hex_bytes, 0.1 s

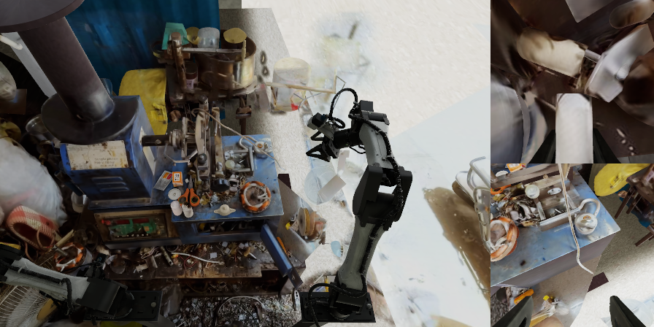R 237 770 610, -71 65 27, 35 1 94, 68. L -563 1192 303, -12 75 65, 90 36 -24, 30. Camera 933, 1 82 57, 100 -2 0

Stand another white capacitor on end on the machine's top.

8008008008008008004848127CB793800800800C42
